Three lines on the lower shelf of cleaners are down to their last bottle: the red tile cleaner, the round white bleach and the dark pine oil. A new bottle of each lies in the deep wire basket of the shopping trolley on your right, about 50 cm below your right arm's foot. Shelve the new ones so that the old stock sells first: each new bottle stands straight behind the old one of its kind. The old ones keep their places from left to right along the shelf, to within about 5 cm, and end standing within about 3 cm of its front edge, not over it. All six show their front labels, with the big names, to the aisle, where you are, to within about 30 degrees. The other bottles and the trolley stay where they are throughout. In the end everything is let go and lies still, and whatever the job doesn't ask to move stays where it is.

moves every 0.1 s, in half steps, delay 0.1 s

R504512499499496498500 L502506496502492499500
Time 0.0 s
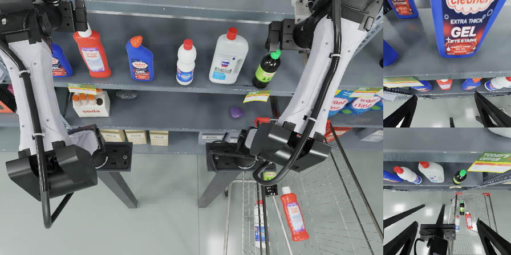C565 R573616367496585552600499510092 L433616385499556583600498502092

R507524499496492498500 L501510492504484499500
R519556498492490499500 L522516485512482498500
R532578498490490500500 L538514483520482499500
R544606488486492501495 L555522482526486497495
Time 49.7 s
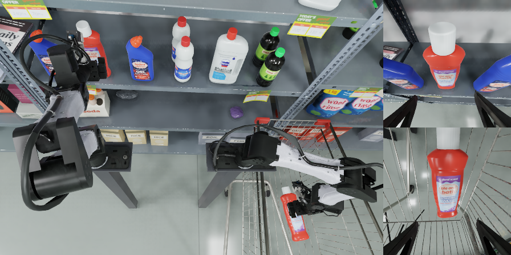C565 R653791291512599491597491524090 L432667389493551586600497509091

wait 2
R501508502 L501500504504502499500
R503516500 L499498508507502499500
R504538502 L497504515512502498500
R502554503 L492516516513500497500
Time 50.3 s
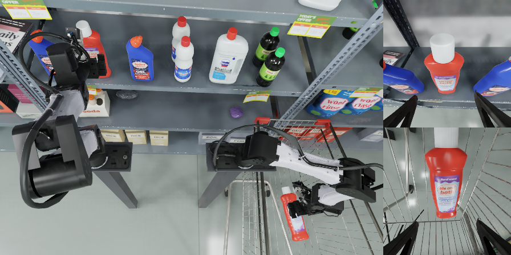C565 R654791291512599490597490524090 L431665391493546588600498509091

R504570505 L492532519509498495500
R505574506 L494552515503498495500
R508572507 L498554520502498493500
R511568507 L500556523501498492500
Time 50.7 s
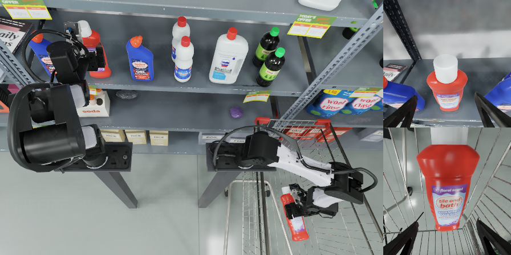C565 R655804290511599491597491524090 L429661399493531595600500507091

R511556507 L501556524501498492500
R509546505 L503554526499498493500
R509528505 L503548523497498492500
R509516505 L501536524498498494500
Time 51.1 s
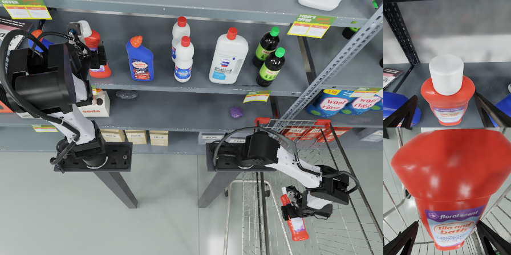C565 R655814290511599491597491523090 L429665405494525597600499507091

R506508508 L498520520
R505504506 L500518513496496495500
R503502508 L500516503495496497500
R502502509 L500512500496496495500
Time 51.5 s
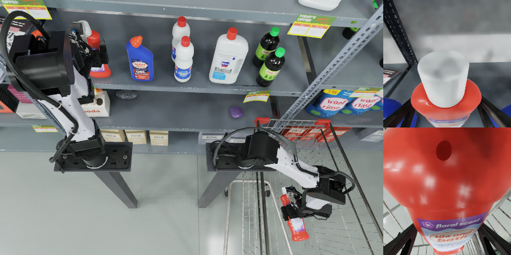C565 R656815290512599490597491523090 L429667409494524597600498506091

R501502507 L499516496495496497500
R501502507 L499516496495496497500
R501500507 L499516496495496497500
R502500506 L499516496495498497500
R502500503 L499514496495498497500
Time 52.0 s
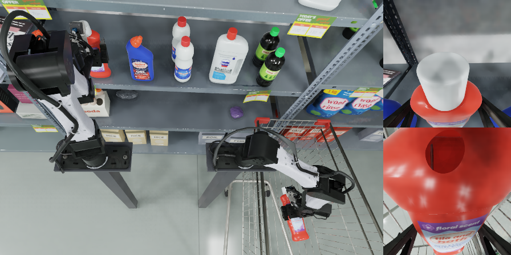C565 R656815291511599491597491523090 L429667409494524597600498507091

L499512496
L500508497
L500506497
L500506497
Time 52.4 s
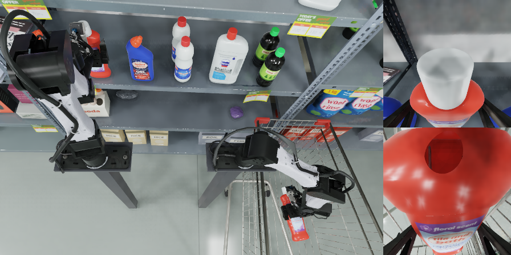C565 R656815291512599491597491523090 L429668409493525596600497508091

L500504497
L500504497
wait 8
R500500500498500501460 L500502497500500500460
R500500500498500501460 L502502499500500500460
R497500500498500501460 L502502499500500500460
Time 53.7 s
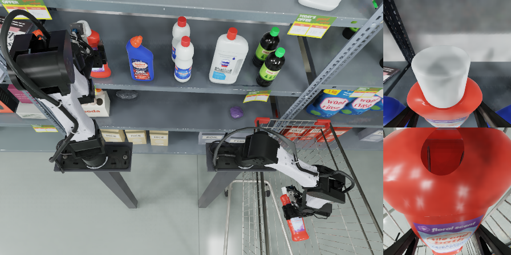C565 R656815291512599491597491523080 L429669409494526596600497507075

R497500500498500501460 L499500498500498500460
R497500500498500501460 L499500498500498500460
R512486496498500497490 L501478504506500501490
R527472489495500494490 L503456510512502503490
R521452491 L502442503512508503490
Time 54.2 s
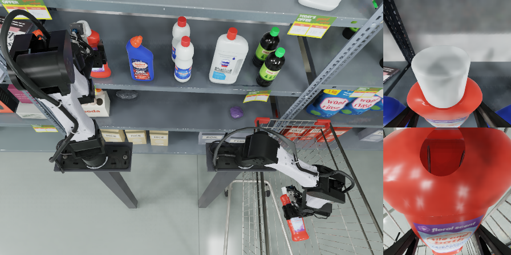C565 R656815291512599490597491523079 L429669409494526596600497507075

R521434491 L503430495512512503490
R525400493 L486418473512514503490
R552366492497500487490 L460408453517512505490
R573330498498500484490 L428406435516502508490
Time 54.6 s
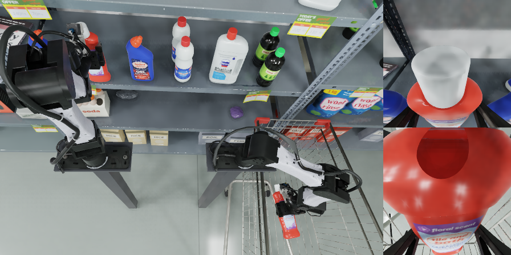C565 R645812294503600492597499523079 L427668404496533594600494506075

R581314509498500478490 L410404428517498512490
R566312535501498482490 L396404427517490515490
R536324555504498486490 L389406427514484517490
R508338578509498493490 L386416430511476520490
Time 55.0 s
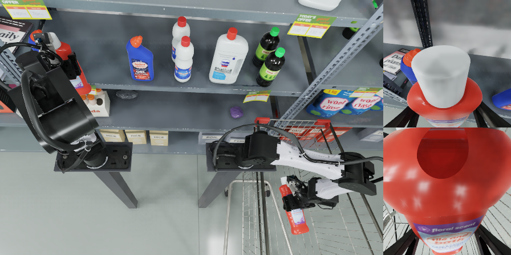C565 R645788299503600492597499525079 L409667388484539591597489522075

R492348590512498496490 L378414433510470523490
R489354598515498496490 L376406440511468527490
R489354606516498495490 L378408443508468527490
R485360609519498495490 L405414461508478527490
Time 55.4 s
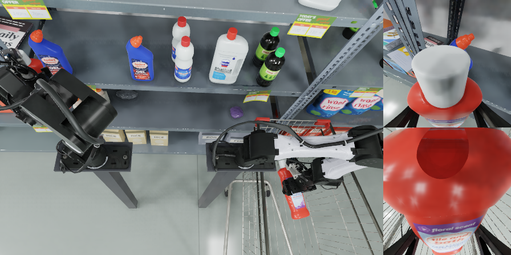C565 R637767313498600495595504530079 L390670372464546581588488545075

R477364615520498497490 L424422476509486524490
R466370619523498497490 L451428496509496521490
R458374620523498497490 L465428507509502521490
R449378622524498499490 L471422515510506523490
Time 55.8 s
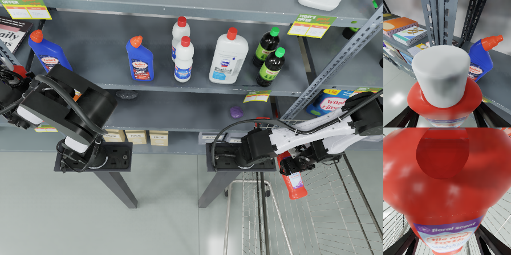C565 R627748330493600501593506537079 L382670365455548575583490556075

R442382623526500500490 L470418516511506524490
R432384620528500503490 L470418516511506524490
R422386618529500505490 L470418516511506524490
R409390611532500505490 L476428514510506523490
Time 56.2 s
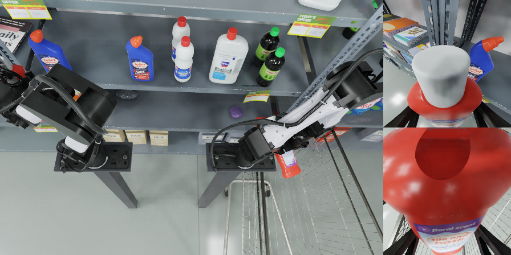C565 R614732348489599506590507544079 L381668366454547576583491555075

R400394605532500505490 L487446513508506517490
R383398590532502508490 L496466508506504511490
R374404580532502511490 L499478506505502506490
R363412563533504512490 L500486503
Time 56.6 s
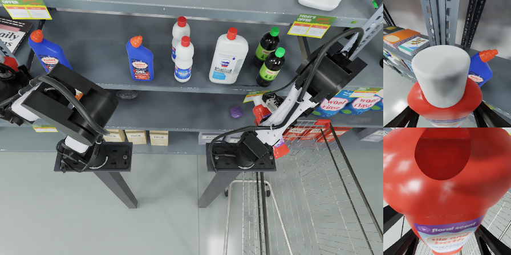C565 R596716361486598514586504551079 L379661367453541578584495553075

R357420555534504514490 L498492501
R354428544532506515490 L498496501
R353434537532506518490
R360442532531508519490
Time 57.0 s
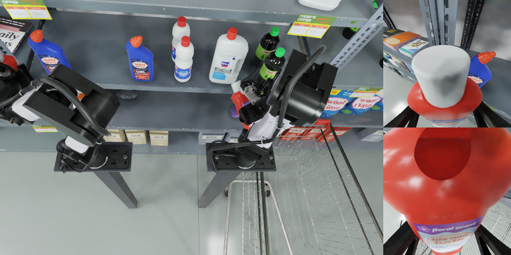C565 R572705367484596525582499558079 L379660367453540579585496553075

R365444533532508521490
R372446532530510522490
R378444536532512521490
R375440538535512521490
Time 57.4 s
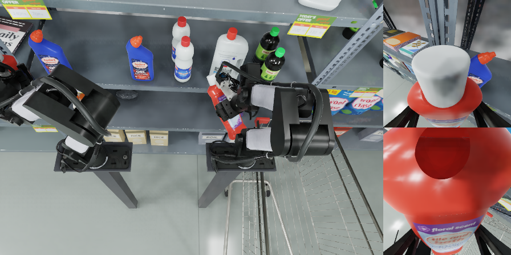C565 R549698369476591535577496563079 L379660367453540579585496553075

R370436539536512523490
R365430536537512527490
R359424538539512530490
R349416541540512532490
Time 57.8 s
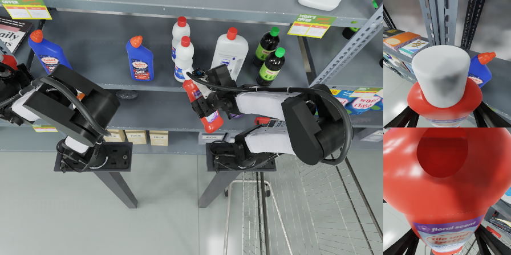C565 R526693370467582546573491567079 L379660367453540579585495553075

R339404548543512535490
R331392555547514540490
R329388554548514541490
R330394553545516541490
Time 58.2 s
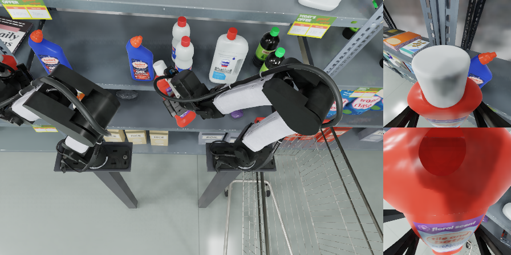C565 R501687371457570557572488569079 L379660367452540578584496554075

R333396553545518541490
R335398559544522542490
R338398563545524544490
R340400568543526545490
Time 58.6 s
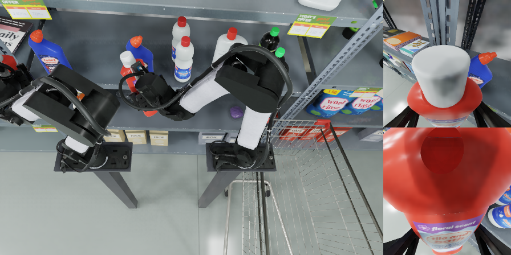C565 R477682374450554567573486566079 L379660367452540578584496554075

R343404566540528544490
R361410559536526543490
R376412550532524541490
R412420537526520533490
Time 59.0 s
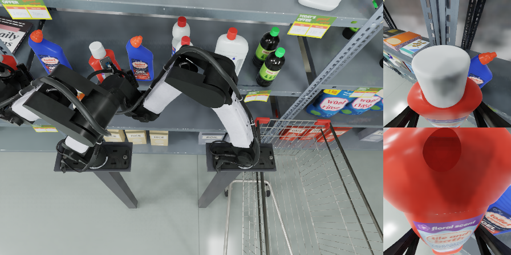C565 R451679381448534578580488558079 L379660367452540578584496554075

R438426529521516527490
R467424523516514523490
R479418522515510522490
R483412521513510523490
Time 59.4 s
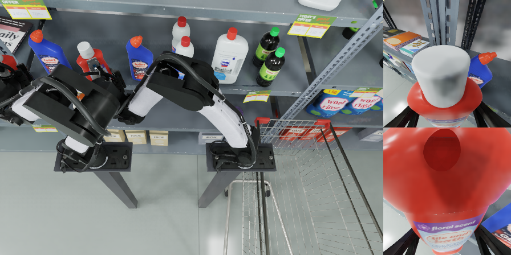C565 R440681383451526583584488554079 L379660367452540578584496554075

R482410519511508524490
R481414518511508524490
R482416516510506523490
R486426514511506520490
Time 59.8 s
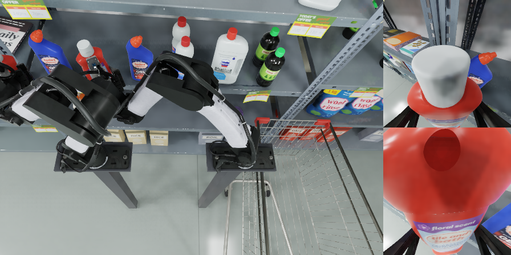C565 R440680384451524584585489552079 L379660367452540578584496554075

R493446508506504513490
R498460504503502508490
R500468503502500506490
R497468502502498506490
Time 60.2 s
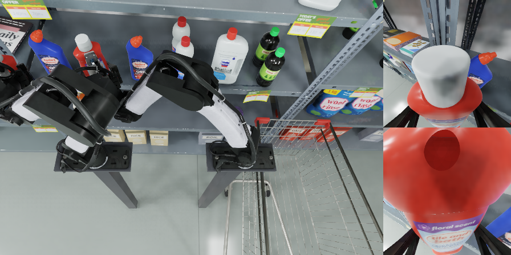C565 R439674385452518586586492550079 L379660367452540578584496554075

R498472501502498506490
R497480500
R496492498
hold
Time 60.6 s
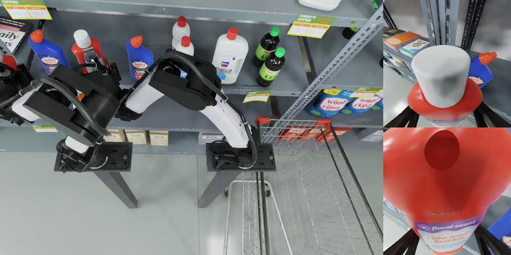C565 R438670385452516586587493550079 L379660367452540578584496554075

R499506498
R499506498
R499506498
R499506498
R499506498
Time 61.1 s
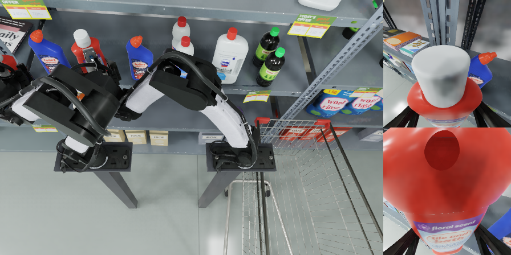C565 R438670385452516586587494550079 L379660367452540578584496554075

R499506498
R500506500
R502506499
R502506499
R504506512498510501490
R510506525495520504490
R503506546494534505490
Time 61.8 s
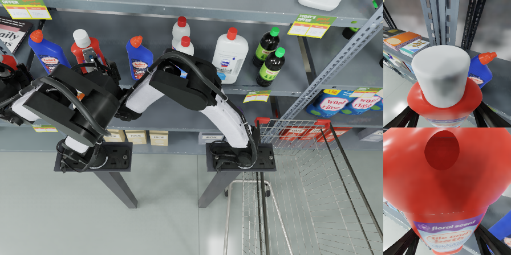C565 R438670385452516586586494550079 L379660367452540578584496554075

R500510561495546507490
R496520575495554507490
R501542578496560501490
R504552573497560500490
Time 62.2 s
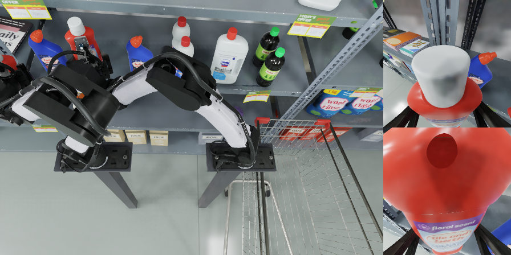C565 R434666391463517591593496538079 L379660367452540578584496554075

R506548562501558502490
R507542553505552503490
R509534549510548503490
R517538553510542500490
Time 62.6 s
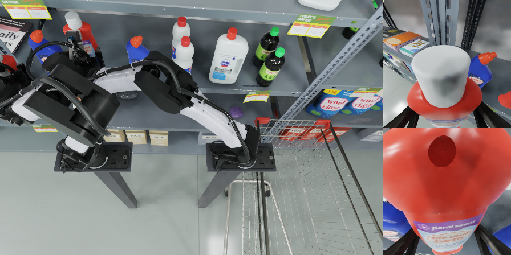C565 R429671401487521597599494514079 L379660367452540578584496554075

R523544558509538495490
R531550565508532494490
R536552568508528494490
R540554563507524492490
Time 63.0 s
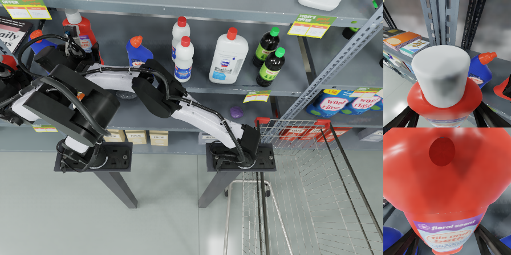C565 R426673409498519598600496503079 L379660367452540578584496554075

R541552554505520491490
R538554539504518489490
R532554528504514489490
R525552516504512489490
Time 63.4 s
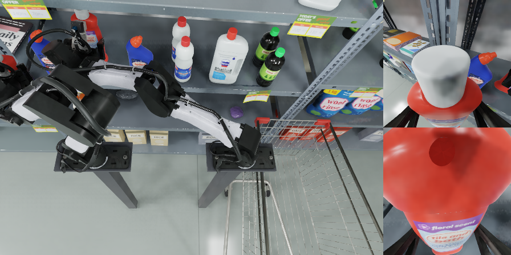C565 R429676417503517598600498497079 L379660367452540578584496554075

R525554509503512488490
R525554506500512484490
R525552506500512487490
R527544504500512487490
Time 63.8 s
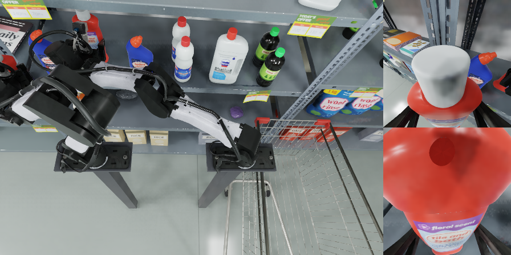C565 R429678418503517599600498497079 L379660367452540578584496554075

R527538504501512489490
R527536504503512490490
R527536504501512489490
R524534504501510489490
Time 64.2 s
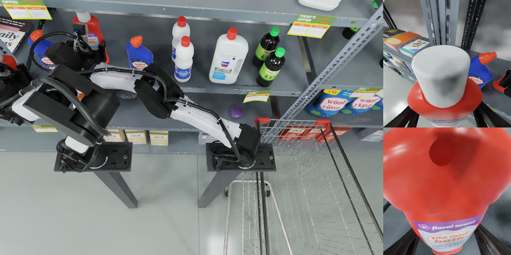C565 R429680418504516599600497496079 L379660367452540578584496554075

R519526505501508492490
R512510503502506496514
R508510501500502497513
R504510502500500497511
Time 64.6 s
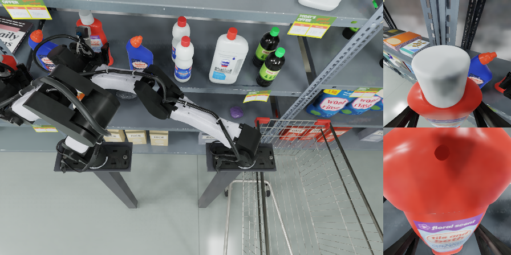C565 R432681418510514599599495491085 L378660367452540578584496554075

R498524497495496494500
R493528495491492492500
R493526495492492493500
R490522497494492499500
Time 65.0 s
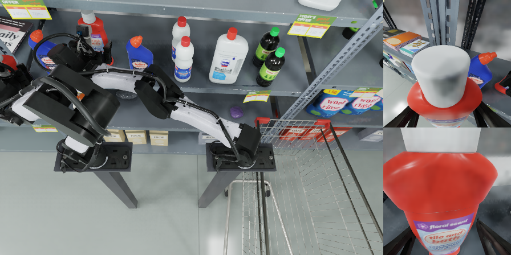C565 R433681419512513598599494489090 L378660367452540578584496554075

R492520496496494498500
R493508498
R496506498
R496504498
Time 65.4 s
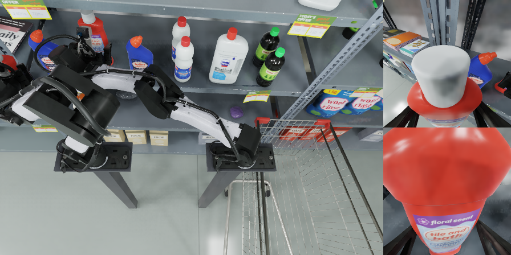C565 R432683419510515598599493491090 L378660367452540578584496554075

hold
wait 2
R496500495499498498500
R492500493498494497500
R490500485498488497500
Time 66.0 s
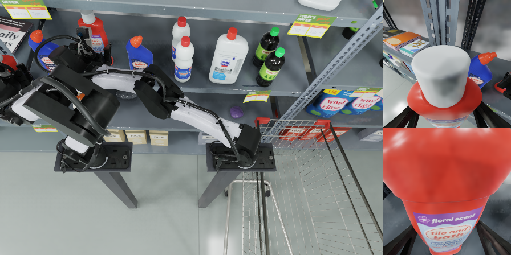C565 R432684419509515598599493492090 L378660367452540578584496554075

R487496477498484497500
R485474461498476497500
R476450447500470503500
R478438431500464503500
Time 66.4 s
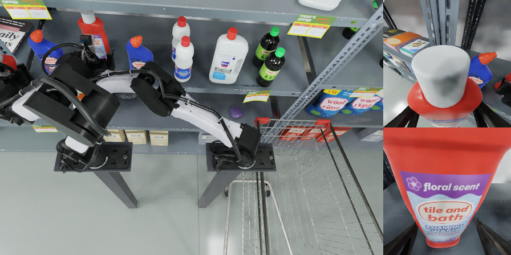C565 R433689416502517599600491500090 L378660367452540578584496554075

R482442422500462503500
R499448422496460501500
R513454423494460499500
R530448422496460501500 L499500498
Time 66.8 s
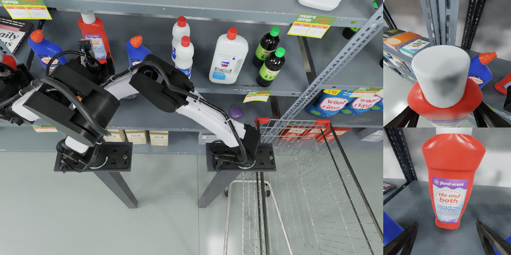C565 R433683404483518597598493518090 L378660367452540578584496554075

R539442420495462504500
R555442418496462501500 L512500506500504500490
R565444418496462501500 L524502514
R582448427497464500500 L555504530500514500490
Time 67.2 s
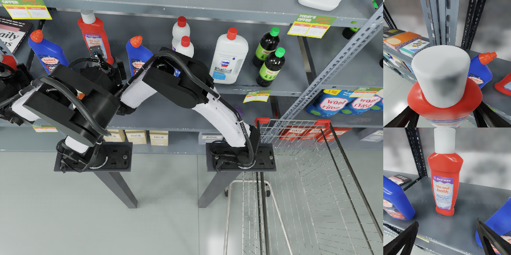C565 R444677393466521592593494536090 L379660368452540578584496553075

R596452434497466500500 L582508545499520498490
R611458447500470500500 L616522556499528496490
R624460457501472502500 L636540558498532491490
R624470473503478500500 L644548559497534490490
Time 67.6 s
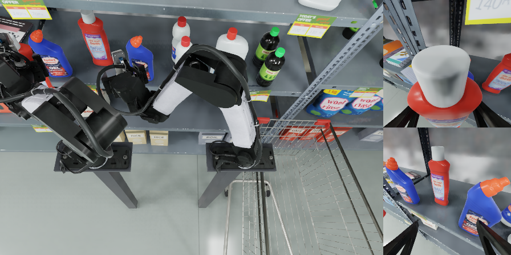C565 R462669382452521585586495550090 L392656378464536586592499539075

R619476482503484500500 L640546560495532491490
R584484487503488500500 L625538561499528496490
R560490488503492500500 L613536561502526496490
R528494493501494502500 L583548557501516494490
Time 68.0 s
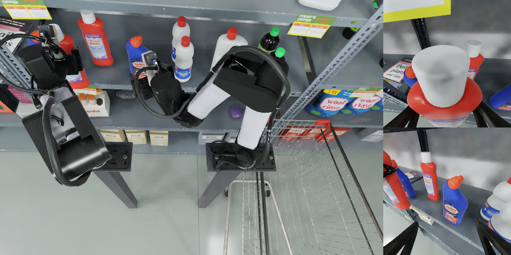C565 R481665380447520583584494555090 L418657392488532594599499513075

R513498494 L564564551497510492490
R504496499 L532570541497500492490
R504494499 L513568533498496494490
R506494501 L499564518496492495490
